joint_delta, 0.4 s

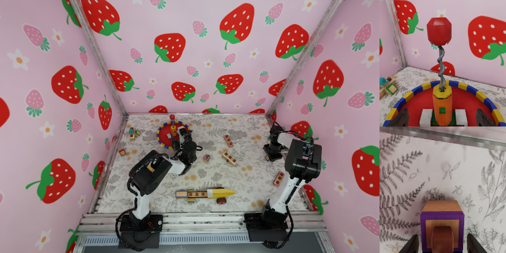R joints -18 115 75 -44 13 64, 351 -454 20, 1 -24 -97, -99 -14 2, 50. L joints -41 111 50 59 -66 0, 421 137 187, 91 42 -2, 42 -91 -4, 70. Camera -114 86 904, 63 -2 -78, -2 -100 2

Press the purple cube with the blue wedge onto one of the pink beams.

R500500500501499500458 L500500500500500500501
